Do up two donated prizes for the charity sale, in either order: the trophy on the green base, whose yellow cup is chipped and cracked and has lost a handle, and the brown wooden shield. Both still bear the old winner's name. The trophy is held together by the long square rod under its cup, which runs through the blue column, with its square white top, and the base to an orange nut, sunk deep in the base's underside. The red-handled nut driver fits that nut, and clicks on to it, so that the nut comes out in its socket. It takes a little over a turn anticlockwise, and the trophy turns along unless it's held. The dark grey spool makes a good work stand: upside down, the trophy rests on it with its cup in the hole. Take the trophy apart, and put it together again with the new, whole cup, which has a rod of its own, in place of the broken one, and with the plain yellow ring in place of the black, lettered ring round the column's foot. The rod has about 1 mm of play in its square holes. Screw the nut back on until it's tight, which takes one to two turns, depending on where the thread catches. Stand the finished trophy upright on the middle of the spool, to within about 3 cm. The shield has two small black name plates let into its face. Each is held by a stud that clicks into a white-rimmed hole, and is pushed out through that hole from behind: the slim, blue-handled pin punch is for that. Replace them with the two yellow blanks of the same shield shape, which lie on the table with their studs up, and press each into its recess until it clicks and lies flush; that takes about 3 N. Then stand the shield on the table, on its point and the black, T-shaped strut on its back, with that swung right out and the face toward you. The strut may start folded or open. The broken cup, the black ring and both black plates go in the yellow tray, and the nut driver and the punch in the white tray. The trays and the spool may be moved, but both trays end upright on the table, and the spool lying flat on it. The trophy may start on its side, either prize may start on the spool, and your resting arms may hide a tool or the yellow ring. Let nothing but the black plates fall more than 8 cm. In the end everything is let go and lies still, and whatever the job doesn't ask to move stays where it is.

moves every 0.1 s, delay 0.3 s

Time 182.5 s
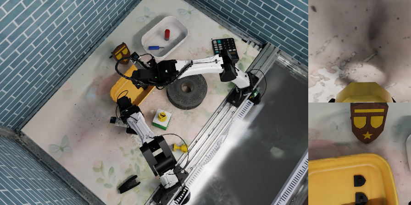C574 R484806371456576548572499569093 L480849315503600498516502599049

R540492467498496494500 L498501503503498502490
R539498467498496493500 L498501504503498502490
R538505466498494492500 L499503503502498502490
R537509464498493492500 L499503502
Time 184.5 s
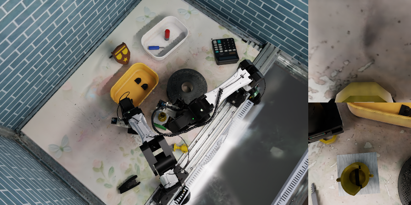C574 R516814321451585521542502591093 L480853317501600501514499599049

R514512498499498496500
R514514500500498495500
R514512500500498496500
R513508501500498496500
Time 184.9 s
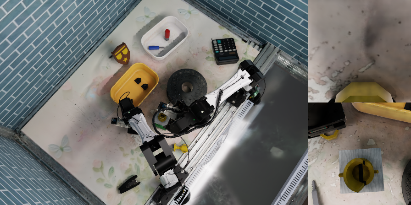C574 R517816320451585520541503591093 L480853317501600501514499599049

R513507501501499496500
R513505501501499496500
R513505502501499495500
R513505502501499495500
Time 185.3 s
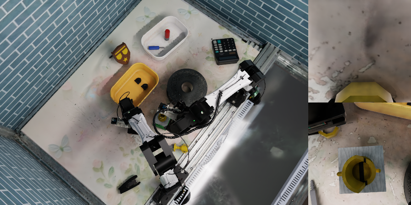C574 R517818320451585519541503591093 L480853317500600501514499599049

R512505503501499496500
R511504503501499496500
R507503503501500497500
R503501502
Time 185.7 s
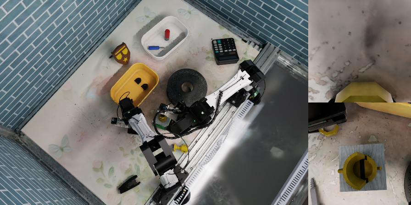C574 R518818319452586519540502592093 L480853317500600501514499599049

hold
hold
hold
hold
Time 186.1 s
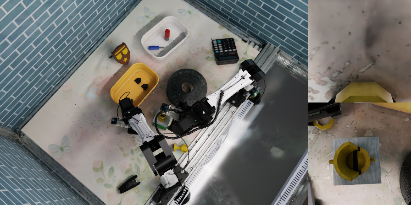C574 R520819320454587519540501592093 L480853317500600501514499599049

hold
hold
hold
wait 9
R493508501500499501500 L500500500500500500516
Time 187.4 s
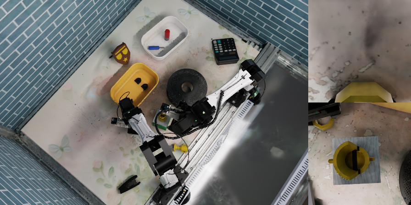C574 R520819320454587519540501592093 L480853317500600501514499599049

R487515502500498502500 L500500500500500500516
R485522503 L500500500500500500514
R486531506
R487535506502498498500 L503491495498500499500
R487537504502498498500 L506482490496500498500
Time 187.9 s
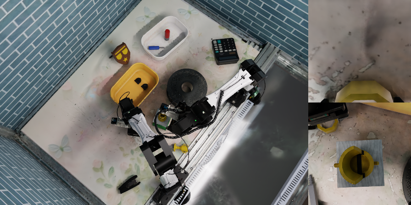C574 R518819320451586518540503592093 L480853317500600501514499599063

R488536504501498498500 L504468491497500498500
R490535504501498498500 L500454495
R492529504501498498500 L498449489504497502500
R494525502501497498500 L500450478506495503500
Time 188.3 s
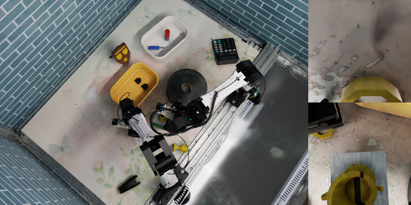C574 R514827322452586519540502592093 L482853313504600496514504599063

R497520501501497498500 L502461472504495503500
R500517501501498498500 L506475463502494501500
R501516501502498497500 L509486459500494500500
R503516502502498497500 L509491461500494500500
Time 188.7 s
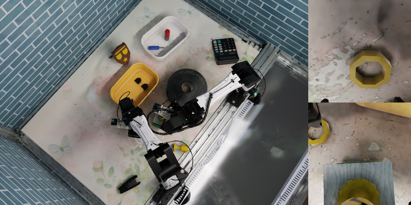C574 R511831323451585518540503592093 L482839310501600501512499599063

R503516502502498497500 L508491467501495501500
R503515502502498497500 L506492474502495501500
R503513502501499497500 L505495476502496501500
R502508501 L503495482502496501500
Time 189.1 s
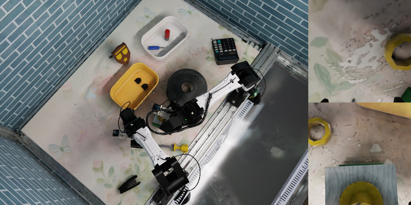C574 R511832323451585518539503592093 L485837298501600500507500600063

R501503500 L503496485502497501500
L503496488502497501500
L502497489502497501500
L502496490502497501500
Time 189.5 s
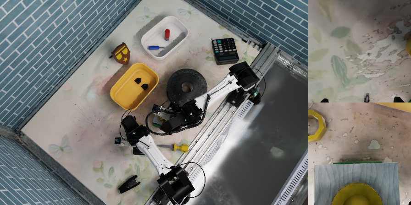C574 R511835323453586519538501592093 L487837293501600500504500600063

L501496491502497501500
R500500500500500500460 L502496491502498501500
R500500500500500500460 L502497490502497501500
R500500500500500500460 L501497493
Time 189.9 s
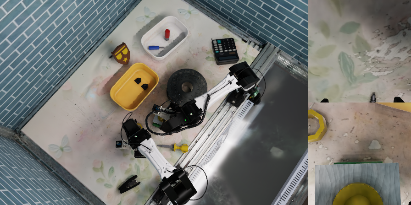C574 R511835323453586518538501592093 L489838289501600500502500600063

R500500500501500500460 L500496495
R500500500501500500460 L498495498
R500500500500500500460 L498495498
L498495498
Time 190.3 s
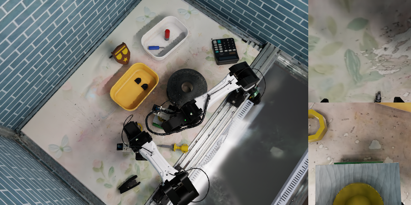C574 R511835323453586518538501592069 L490838287501600500501500600063

L499495499
L499496499
L500498499
hold
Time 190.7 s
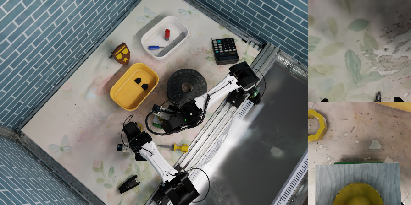C574 R511835323453586518538501592069 L489838287501600501500499600063

hold
hold
hold
R502492501500500499490
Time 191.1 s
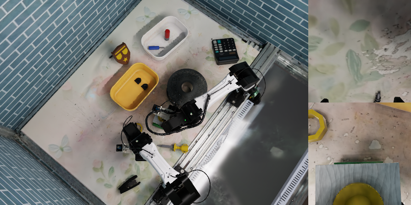C574 R511835323453586518538501592069 L489837287500600501500499600063

R505484502501501498490
R501471504496504502490 L510500504500501498475
R495459505491506507490 L519499508501502495475
R489451507485510514490 L531498513501504492487
R487443511481512519490 L541497516501506490500
R488445509483511519490 L534496513501504492500
R489448510482511521490 L534495511500503491500
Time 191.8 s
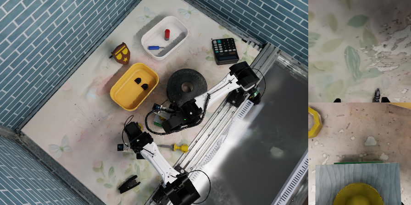C574 R512834325456588518541502591069 L493837288503600501502499600039

R489453511481512522490 L536494511500502490500
R492454515479513523490 L537493510499502490500
R490449517477514524490 L535493509499502491500
R489445516477514526490 L525493507499501493500
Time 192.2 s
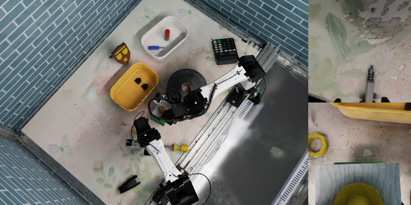C574 R512824330447584512550519585069 L504837291511599500508499600039

R489444515477513527490 L518493507500500495500
R491447515477512527490 L510494506500499497500
R492448516478512527490 L506494506
R492448516478512528490 L504495506
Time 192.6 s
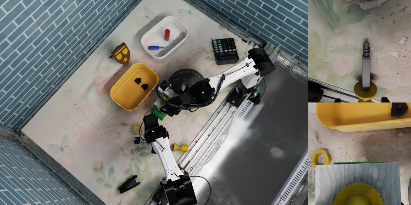C574 R513818338438578508557538573069 L512836292518598498512500599039

R493447516478511529490 L503495506
R493447516478510530490 L503495506
R494446517478510531490 L503495506
R494445516479510532490 L502496505
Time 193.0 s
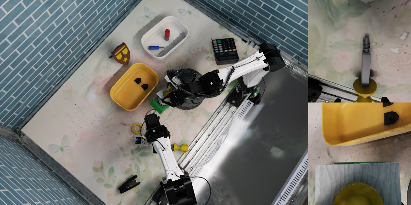C574 R515814346429570505560556558069 L513836292518598498510500599039

R494444515479509533490 L502499503
R494442515479508534490
R495440516478508536490
R495439515479507537490
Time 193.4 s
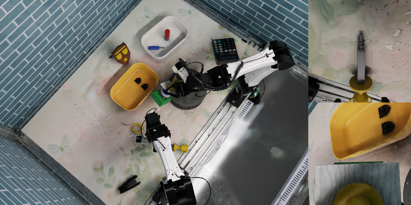C574 R518811353420560504556572541069 L514834293519598499511499599039

R494439512481506536490
R492441507485503532490
R491441506487502531490
R491443506488502530490
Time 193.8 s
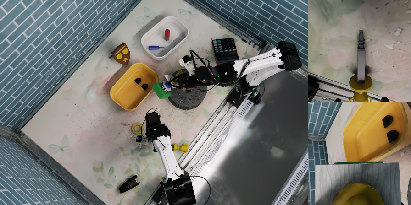C574 R520808360412546505546586523069 L514835293519598498511499599039

R492445504490501528490
R491446503491501527490
R489447503492500527490
R489448503493500526490
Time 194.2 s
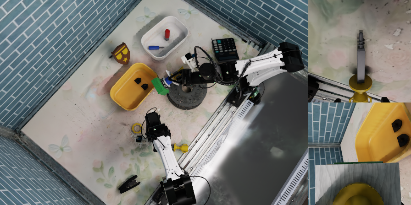C574 R520807363407537506538592514069 L514835293519598498511499599039

R488452502495500523490
R487456500496499521490
R489457499497499519490
R491457499497499519490
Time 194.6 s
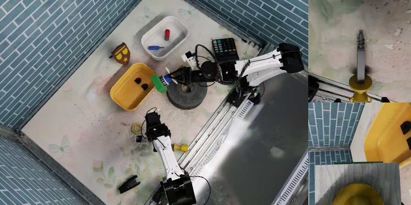C574 R518805365405530506531595509069 L514835293519598498511499599039

R493456498498499518490
R494456498498499518490
R495458498498499517490
R495458498498499517490
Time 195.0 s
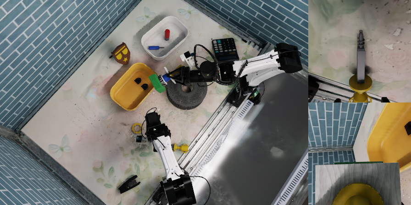C574 R517804365404529505529595508069 L514835293519598498511499599039

R495460499498499516490
R496463499499499515490
R497468500499500513490
R498474500499500510490
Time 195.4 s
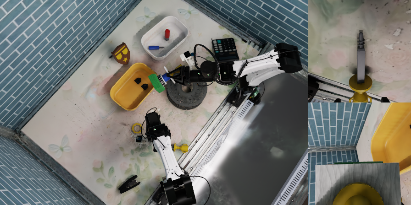C574 R516802364403525505525596507069 L514835293519598498511499599039

R498482500500500507490
R498490500500500504490
R498495500
R499498500
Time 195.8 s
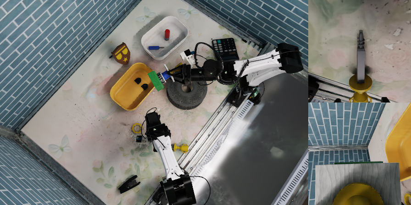C574 R516795364401516504516599506069 L514835293519598498511499599039

hold
hold
hold
L500508502501501500500
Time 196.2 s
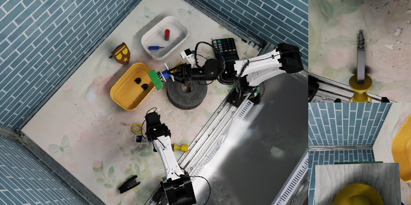C574 R516794364401513504514599506069 L514835294519598499511499599039

L500516504502502500500
L502527503
L504534499500502499500
R500502500 L504527498
R500502500 L503522499
R500503500 L503519499
R500503500 L505521496500501499500
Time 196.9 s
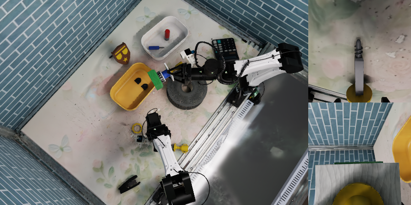C574 R516793364401513504513599506069 L515842294520598498512500599039

R500502500 L505520496
R500502500 L504516497
R500502500 L503514497
R500502500 L503513496
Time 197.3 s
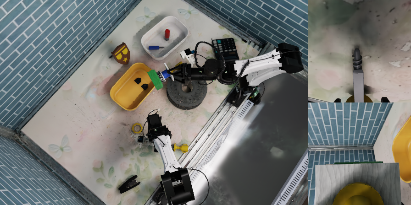C574 R516793364401513504513599506069 L515847294520598498513499599039

R500502500 L504515494
R500502500 L504513494
R500502500 L503513494
L503512495
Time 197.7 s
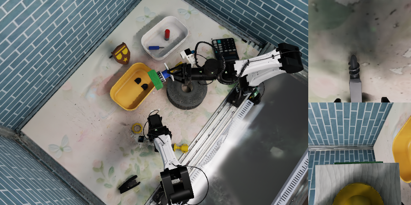C574 R516793364401513504513599506069 L516849295520598499514498599039

L503511494
L503509494
L502507494
L502506494
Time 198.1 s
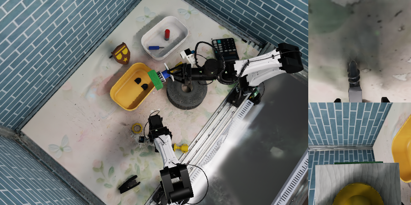C574 R516794364401513504514599506069 L516851294520598499514498599039

L503506493498500499473
L503506492498500499473
L502505494498499499485
L501503496
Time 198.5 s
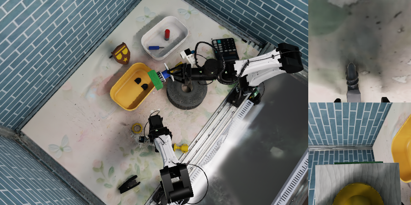C574 R516794364401514504514599506069 L516852295520598500514498599027

hold
hold
hold
L500500500500500500488
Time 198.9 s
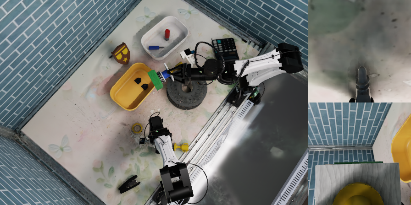C574 R516794364401514504514599506069 L517853293521598498513499599012

L500500500500500500488
L500500500500500500489
L500500500500500500490
L500500500500500500490
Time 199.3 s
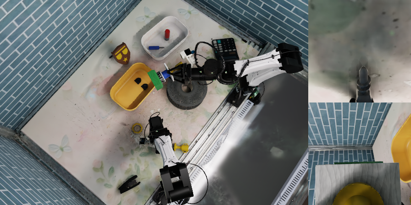C574 R516794364401514504514599506069 L517853293521598498513499599011

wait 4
L501490496498501500490
L501480493497501499490
L499472496499507500490
L496466504503513501490
L493472508505521503490
L492481507505526503490
L492488504503529504490
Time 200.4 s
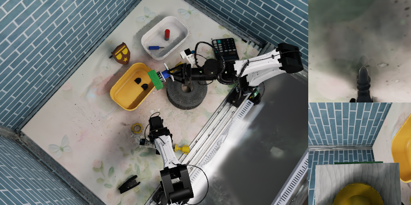C574 R516794364401514504514599506069 L517848292521598496517501599011

L490491504503529504490
L489492505502530504490
L489493505502530504490
L489494505502531504490
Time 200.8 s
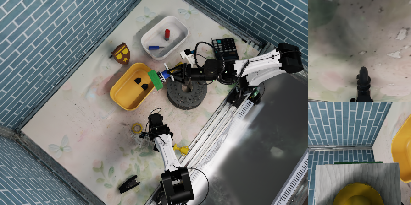C574 R516794364401514504514599506069 L516845293520598496535497594011

L488494505502531504490
L488494506501531504490
L488494507501531504490
L488494507501531504490
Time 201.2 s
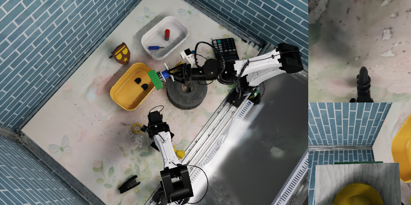C574 R516794364401514504514599506069 L513845294516598492561496579011

L488494506501531504490
L489495506500532504490
L488495506500532503490
L488495507499532503490
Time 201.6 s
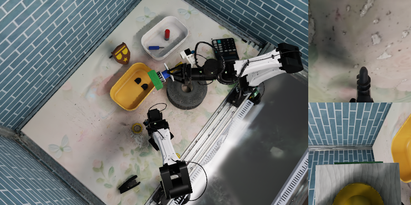C574 R516794364401514504514599506069 L511845295512599489580497560011

L488495507499531503490
L488495507499531503490
L488495506499531502490
L488496506498530502490
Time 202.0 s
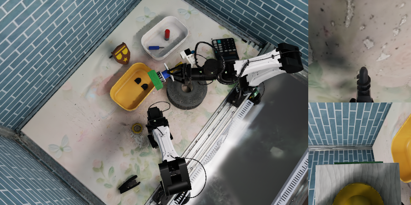C574 R516794364401514504514599506069 L509845296509599486592498539011

L488496506498529502490
L489497506498526502490
L490497506498524502490
L491500506499520502490
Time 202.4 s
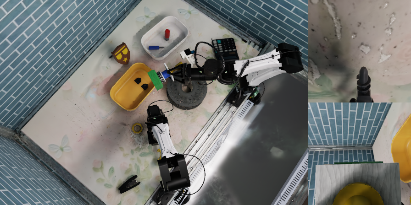C574 R516794364401514504514599506069 L507846297505598483599498513011

L492502507500516502490
L493506507501511503490
L493508507501508503490
L494507505501505503490
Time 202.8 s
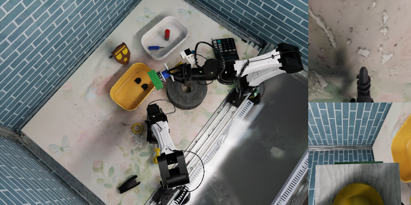C574 R516794364401514504514599506069 L505847297502598479600497493011

L495508502500504502490
L496508501500504502490
L496507501500503502490
L496508501500503502490
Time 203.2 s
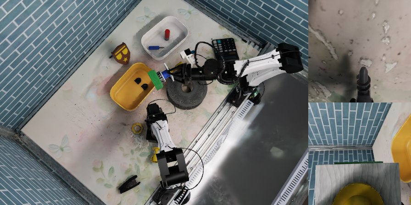C574 R516794364401514504514599506069 L504850299501598480599497489011

L496508502500503502490
L496506501500503502490
L496503501500503502490
L496500501500503502490
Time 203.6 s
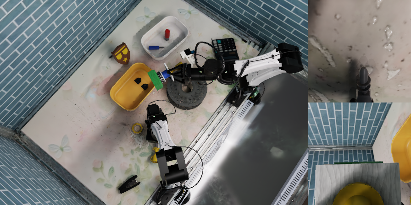C574 R516794364401514504514599506069 L504852299501598480599497488011

L496500501500503502490
L496500501500502502490
L496500501500502502490
L497500500499502502490
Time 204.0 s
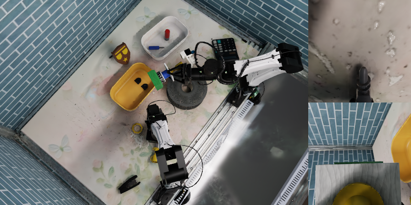C574 R516794364401514504514599506069 L504853299501598481599497488011

L498499500
hold
hold
hold
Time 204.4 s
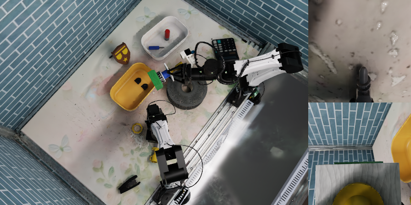C574 R516794364401514504514599506069 L504853299499598480599498487011

hold
hold
hold
R494492504498503504490 L500499501500500500516
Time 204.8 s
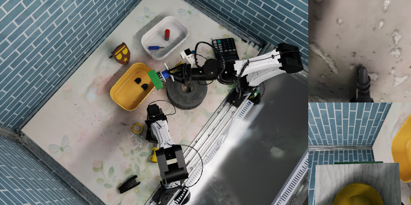C574 R516794364401514504514599506069 L503853299498598480599499486011

R488483508496506508490 L500499501501500500516
R479476511494509512490 L499499502501500500513
R472466513492511516490
R467462514491513519490 L501489499499499500500
R465462515490514521490 L503479495496499499500
R466466514488514522490 L503471504501495499540
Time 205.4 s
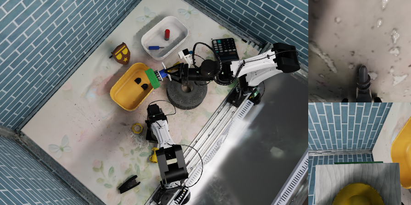C574 R510794367401512510512599503069 L504853299498598480599499486026

R467470513488513522490 L502468513506492499540
R471472513487513523490 L499472524513486500540
R474473514486513525490 L497478532517482499527
R480476513486512525490 L495483534519479498517
